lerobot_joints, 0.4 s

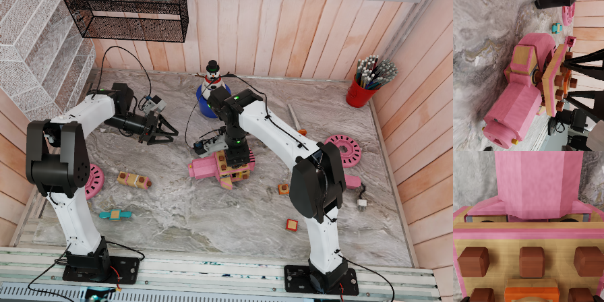R joints 38 121 109 -76 -1 -67, 328 -44 111, 3 4 -100, 97 26 4, 77. L joints -1 116 86 -59 63 3, 376 145 127, -2 -89 -45, -6 -45 89, 43. Camera -91 -30 853, 50 1 -86, 4 -100 2
{"right_j1.pos": 38.3, "right_j2.pos": 120.7, "right_j3.pos": 109.3, "right_j4.pos": -75.7, "right_j5.pos": -0.7, "right_j6.pos": -66.8, "right_grip.pos": 84, "left_j1.pos": -1.0, "left_j2.pos": 116.3, "left_j3.pos": 85.8, "left_j4.pos": -59.2, "left_j5.pos": 63.4, "left_j6.pos": 2.9, "left_grip.pos": 47}

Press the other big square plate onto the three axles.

{"right_j1.pos": 38.2, "right_j2.pos": 120.9, "right_j3.pos": 109.2, "right_j4.pos": -75.7, "right_j5.pos": -0.3, "right_j6.pos": -66.9, "right_grip.pos": 70, "left_j1.pos": -1.0, "left_j2.pos": 116.3, "left_j3.pos": 85.8, "left_j4.pos": -59.2, "left_j5.pos": 63.4, "left_j6.pos": 2.9, "left_grip.pos": 47}
